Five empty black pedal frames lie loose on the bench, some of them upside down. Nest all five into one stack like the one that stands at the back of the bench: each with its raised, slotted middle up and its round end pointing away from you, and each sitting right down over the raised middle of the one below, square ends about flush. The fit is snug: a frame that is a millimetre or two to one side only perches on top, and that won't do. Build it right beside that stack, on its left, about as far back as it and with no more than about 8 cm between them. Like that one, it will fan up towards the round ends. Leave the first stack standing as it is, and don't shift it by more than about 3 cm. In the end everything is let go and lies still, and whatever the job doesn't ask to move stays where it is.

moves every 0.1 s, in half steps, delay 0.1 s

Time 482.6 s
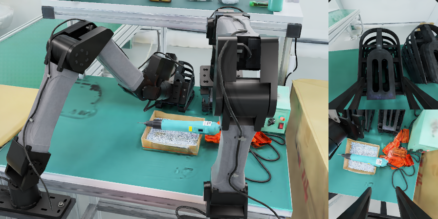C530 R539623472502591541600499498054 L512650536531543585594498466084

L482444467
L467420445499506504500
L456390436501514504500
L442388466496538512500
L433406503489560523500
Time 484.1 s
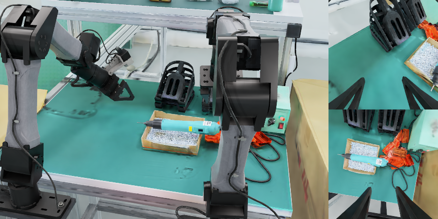C530 R539623472502591541600499498055 L473649528565566539555494417084

L523460521517514492500
L521462523517512492500
L516470518513508494500
L510482513509506495500
L507490511506502497500
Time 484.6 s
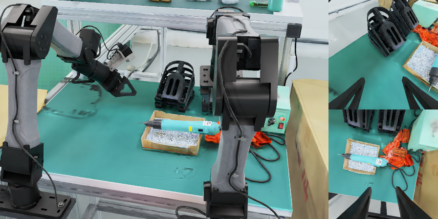C530 R539623472502591541600499498055 L476644530569562538550497413084

L503494508
L501496506
hold
hold
hold
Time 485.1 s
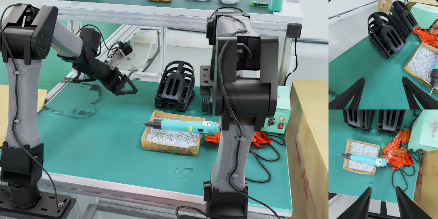C530 R539623472502591541600499498055 L477643531570560539549499413084

hold
hold
hold
hold
hold
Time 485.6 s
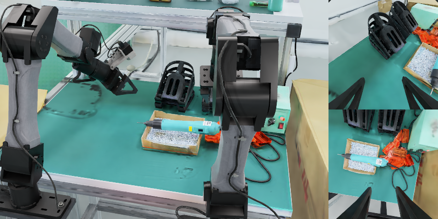C530 R539623472502591541600499498055 L477643531570560539549499413084

hold
hold
hold
hold
hold
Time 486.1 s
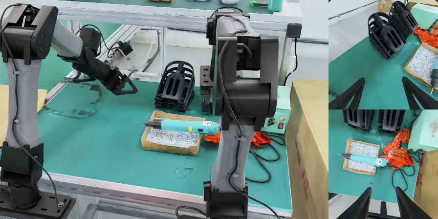C530 R539623472502591541600499498055 L477643531570560539549499413084

hold
hold
